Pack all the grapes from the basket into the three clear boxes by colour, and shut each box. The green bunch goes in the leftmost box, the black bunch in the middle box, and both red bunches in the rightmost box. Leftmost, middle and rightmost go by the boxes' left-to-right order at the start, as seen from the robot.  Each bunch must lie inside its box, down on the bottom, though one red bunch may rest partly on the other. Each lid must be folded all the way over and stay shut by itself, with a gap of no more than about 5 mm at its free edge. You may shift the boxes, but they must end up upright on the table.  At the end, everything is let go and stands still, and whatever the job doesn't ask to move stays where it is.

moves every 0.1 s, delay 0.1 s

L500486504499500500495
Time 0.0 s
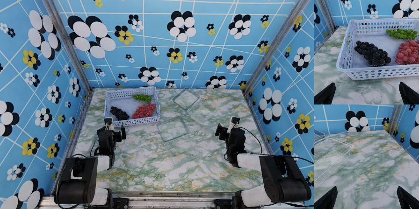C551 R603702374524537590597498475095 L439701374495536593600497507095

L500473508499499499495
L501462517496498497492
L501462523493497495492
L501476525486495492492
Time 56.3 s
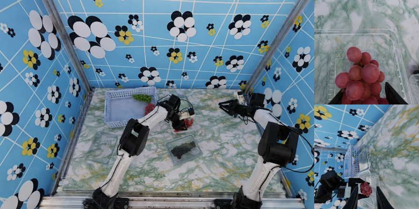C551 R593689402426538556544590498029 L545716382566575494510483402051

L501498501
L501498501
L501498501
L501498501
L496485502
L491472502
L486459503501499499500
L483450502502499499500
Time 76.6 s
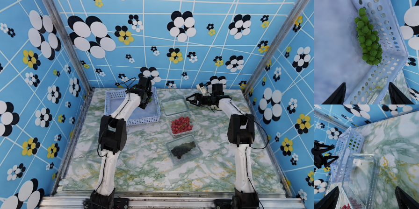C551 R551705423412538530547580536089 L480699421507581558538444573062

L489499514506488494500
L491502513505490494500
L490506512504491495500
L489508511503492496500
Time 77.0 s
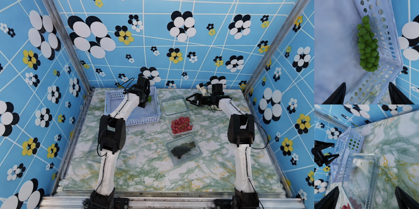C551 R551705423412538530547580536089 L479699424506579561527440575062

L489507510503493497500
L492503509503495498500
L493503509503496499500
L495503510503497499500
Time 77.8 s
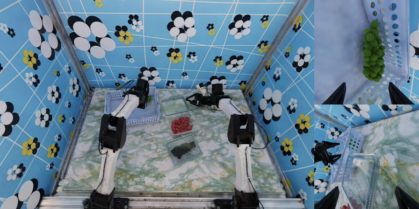C551 R551705423412538530547580536089 L477704425504580560522440577062

L495493508504499500500
L496493508504499500500
L496493507504499499500
L498494506503499500500
L499495503
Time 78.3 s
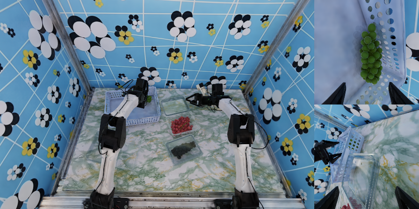C551 R551705423412538530547580536089 L476704427503578562520438576062

L501497501
hold
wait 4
L502508509501500499500
L503517518502500499500
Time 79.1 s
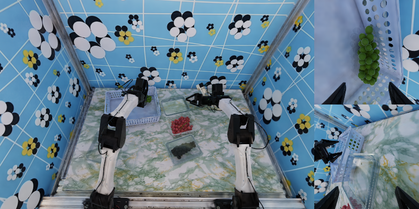C551 R551705423412538530547581536089 L476703428503577563520437575062

L503528525
L501537526
L499534522
L498526519
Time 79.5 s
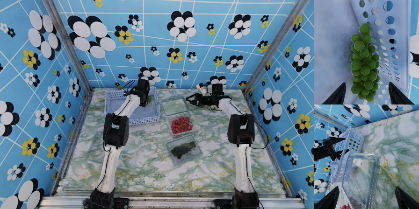C551 R551705423412538530547581536089 L478712436503576565520436574062

R489502498499498500500 L497516513500501500495
R479505496498496500500 L498511510500501500495
R471506500500496499500 L498509503499501500495
R468507504502496499500 L498508501
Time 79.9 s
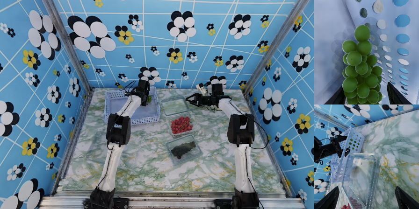C551 R549704423412538529547581537089 L478715441503575566519434573057

R473509506502497499500 L497508498
R480515508 L497507498498501500492
R486519509 L497507498498501500495
R488518509 L498508498498501500492
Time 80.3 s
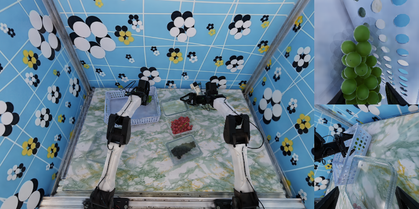C551 R541704423410537525544580540089 L478715441503575566519434573049

R488516509 L498507498498501500492
R488515509501502498500 L499507498498502500492
R489513508502502498500 L500506498498502500492
R489515506500501498500 L501506498498501500492
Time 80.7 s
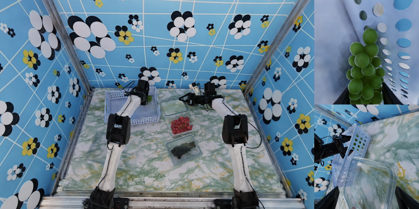C551 R539705424410536526544581540089 L477716441504575566519435573039

R490517504498501498500 L501505498498501501492
R490519503497501497500 L500505498498500501492
R492518503497501497500 L500504498499500501492
R493516503498501497500 L500504498499500500492
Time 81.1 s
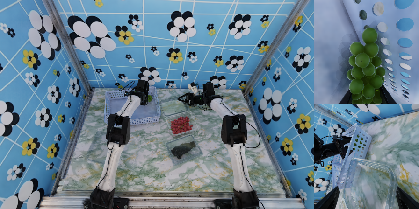C551 R538705424410536525543581540089 L477716441504575566520435573031

R495515503498501497500 L500504498499500500492
R497515503498502497500 L500504498499500500495
R497515503498502497500 L500504498499500500495
R497515504498502497500 L500504498499500500506
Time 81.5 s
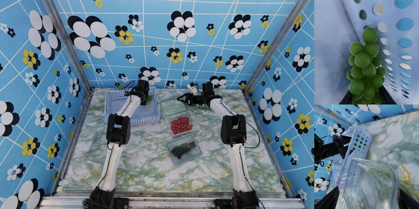C551 R537706424410536525544581539089 L477716441504575566520435573031

R497514503 L500504498
R497511502 L500504498
R499505500 L500504497
L500504497
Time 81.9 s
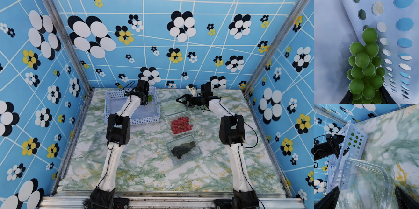C551 R536710425411539525546581537089 L477716441504575567519434573031

R501497501 L500503496
R501497501 L500503496
R501496501 L499503496
R501497501 L500502496
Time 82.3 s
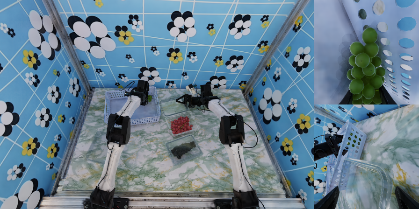C551 R536710425412539525546581537089 L477716441504574567519434573031

R501497500 L500502496
L500501496
L500501497
L500501497
L500501497
L500501497
L500501497
L500501497
L500501497
L500501498
L500501498
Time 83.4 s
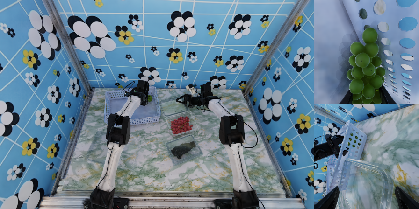C551 R536710425412539525546581537089 L477717441504575566519434573031

L500501498
hold
R499498500
R499497500
R499497500
R500497501 L499495497
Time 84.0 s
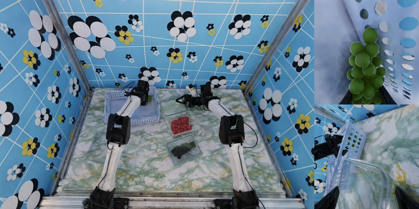C551 R536710425412539525546581537089 L477717441504575566519434573031

R500497501 L499489494
R500497500 L500477491
R500497500 L500464490
R500497500 L501465496503500500500
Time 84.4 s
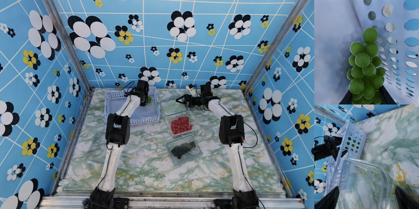C551 R536710425412539525546581537089 L476716436503579561520440577031

R500497500 L501466504507500499500
R500497500 L503466512510500498500
R499498500 L503466516512500498500
R499498500 L504465518513500497500
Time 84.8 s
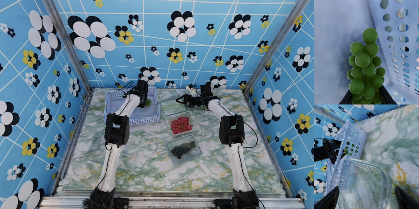C551 R536710425412539525546581537089 L475716433502582557521444580031

R500497500 L504465519513500497500
R500498500 L504466518512500498500
R500498500 L504467518512500498500
R499498500 L504468518512500498500
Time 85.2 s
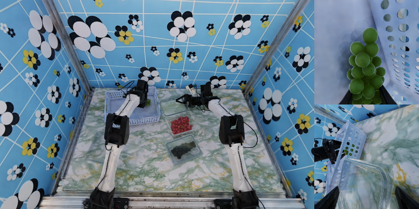C551 R536710425412539525546581537089 L475716432502582557521444580031

L503470518512500498500
L503476516510500498500
L502486512507500499500
L501497506503500500500
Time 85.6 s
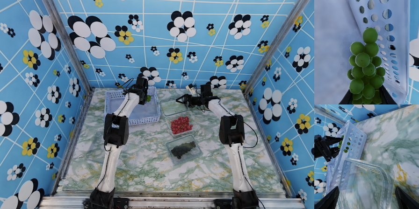C551 R536710425411539525546581537089 L476707436504576564519436575031

L499504502
L498506499
L499507499
L499507499
L499507499
L499506499
L500507499
L500506499
L500506499
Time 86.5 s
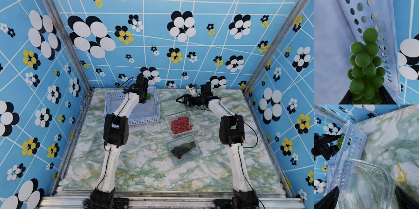C551 R536710425411539525546581537089 L476707437504575566520435574031

R501496498501499500500 L499494492498501501500
R502492496501498500500 L498482486497503502500
R501484496505496498500 L496472477495507504500
R500477497508495497500 L494461469494510506500
R499472497514493496500 L495454465494513506500
R499469496518492495500 L496456462493515506500
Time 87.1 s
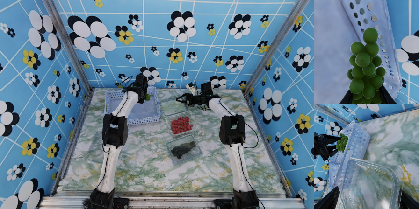C551 R536705424411539525546578543089 L475699432503578562529440574031

R500469493521491495500 L496465459491516506500
R501468493524490494500 L494474456489517507500
R503470491525490494500 L492479454488517507500
R503475489525490494500 L491480453489518507500
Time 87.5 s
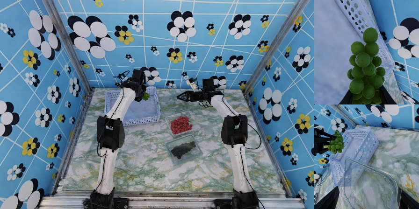C551 R536693423411537526545564562089 L474688422507582557544446572031

R504483486523490494500 L489481451489518506500
R504490485521490494500 L489481450489519506500
R505496483520490494500 L489485449489520505500
R506498481518490494500 L490490447489522505500
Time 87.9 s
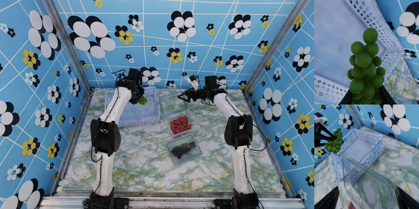C551 R537687419411537526541547578089 L471682410510587549560456567031

R508499479518489494500 L490496445489522504500
R509498479518489494500 L491498446490523503500
R511500477518489494500 L491498448491523502500
R512502477517488494500 L492498449491523501500
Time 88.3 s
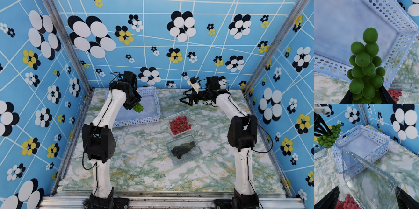C551 R538684414410537524536531588089 L468682397513591539574465558031

R512503475516487494500 L492498449491522500500
R512504474515487494500 L493499449491522500500
R513508471512486493500 L493500447492522499500
R513509470511485492500 L493500446492523498500
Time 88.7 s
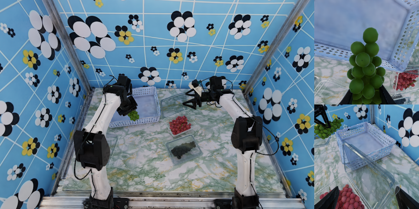C551 R541682407410539520526510596089 L464682383517594528586471542031

R514510469510484490500 L493502446492523497500
R514510469509484489500 L494504448493523496500
R515506467510483488500 L495510449493522495500
R516507465510482487500 L495514450493522494500
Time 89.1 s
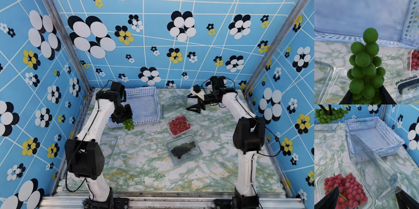C551 R544683401411543513513498599089 L461683370522595520593473526031

R517508464510482484500 L496517452494521493500
R518509463510483482500 L497518454494520493500
R517511465511485480500 L499520456496519492500
R516512468513487479500 L500520459497518492500
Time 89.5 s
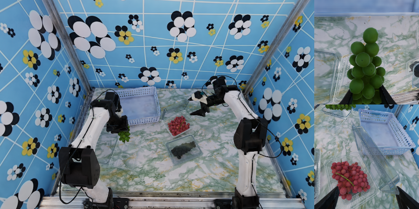C551 R547682392416555506494480598089 L458690356528596508596472508031

R514522465508491481500 L500522459498518491500
R513530464503494482500 L501522460499517490500
R509540464497496486500 L503520463499515490500
R507544466493496489500 L504517467499514490500
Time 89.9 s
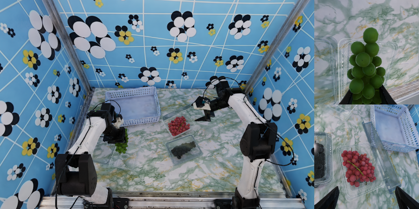C551 R551684383424564507486473595089 L456698345532595502595468495031

R506545468488496492500 L506509478500510492500
R505542470485495494500 L507503486500506493500
R503536472485495495500 L507498492500502494500
R502532474484496496500 L507498492499501494500
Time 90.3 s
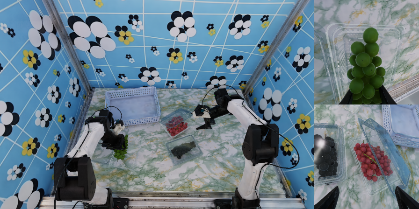C551 R552692376427568501482479596089 L455701341535594499593466485030

R502535477484496496500 L507498491498500494500
R501536480484496496500 L507498490497499494500
R501537483485496496500 L505499491497499495500
R501535483485496496500 L504499493497499497500
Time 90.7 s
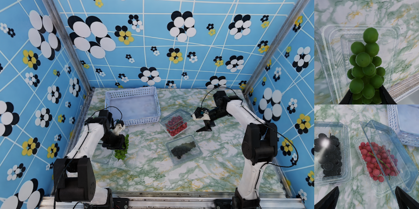C551 R552696373427569497480483596089 L456701340537593500592463484030

R501532485487497496500 L502500494
R501530486487498497500 L501500496
R501530487488498497500 L500500497
R501531487488498497500
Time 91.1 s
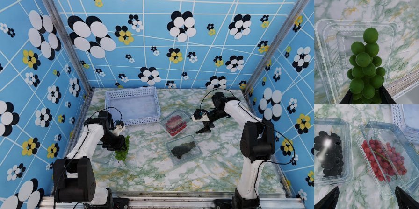C551 R552699373428569494479486597089 L457701339540592498591460485030

R501529487489498497500
R501526487489498497500
R501524487490498497500
R501523487490498497500
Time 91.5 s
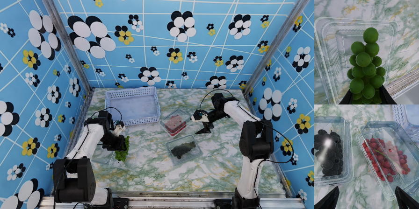C551 R552701373428569493478487597089 L457701338540592498591460485030

R501523487490498497500
R501523487490498497500
R502520487491499497500
R502513489493499498500
R502504493496500498500
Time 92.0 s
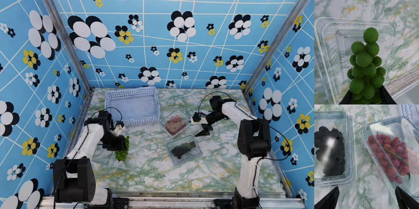C551 R552706371429569488477494597089 L457701338540592498591460485030

R501499498
R501499499
hold
R500499501
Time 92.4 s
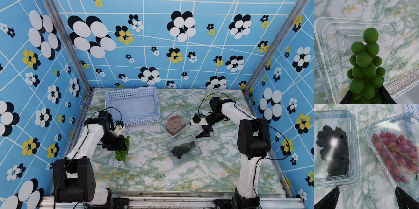C551 R552707369430570486477497597089 L457701338540592498591460485030

R500498502
R500498502
R500498502
R500498502
R500498502
R500498502
R501489502499501500500
R503480502498502500500
R503473502496503500500
R503471499494504499500
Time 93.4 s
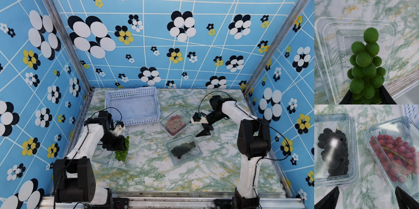C551 R552704370430570486477496597089 L457701338539592498591461485030

R494477499493504499500
R487483499493504499500
R480490501493505499500
R473494502492504499500
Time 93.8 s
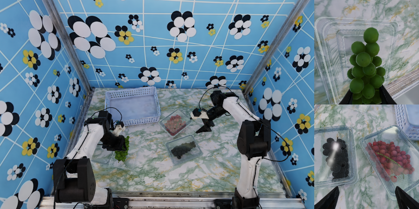C551 R551696371430570486480500598089 L457701338539592498591461485030

R470498505492504500500
R470500508493505500500
R480508505494505500500 L501510500
R488513505496504501500 L501520498500502500500
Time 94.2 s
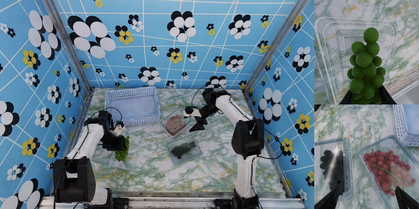C551 R541695372431570483482507598089 L457701338539592498591461485030

R495516506498503501500 L502527499
R497518505499502502500 L503526502
R498518503 L504522506
R499516502 L504520507
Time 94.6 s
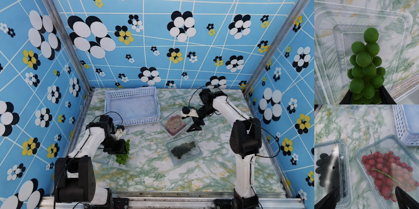C551 R540698373431570483484508598089 L457707336539592497591461486030

R499514503 L504518506
R499512503 L504516505
R499512502 L504515503
R499512502 L504514503
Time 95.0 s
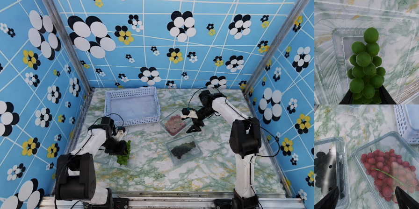C551 R540701373431570483484508598089 L458712337539592498591461485030

R499511501 L504512502
R499511502 L503511502499501500514
R498513501 L503510502499501500512
R499512501 L503509501498501500507
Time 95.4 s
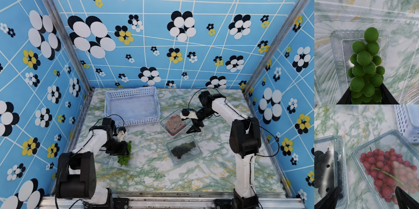C551 R540702373431570484484507598089 L458714338539592499591461485043

R499510501 L503507500
R500509500 L502506499
R500509500 L502505499
R500509500 L502505499
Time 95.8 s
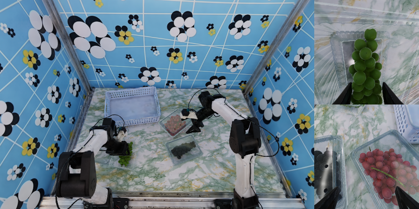C551 R539703374430570484484507598089 L458715338539592499591461485043

R500509500 L502505500
R500509499 L501503500
R501509499
R502508498
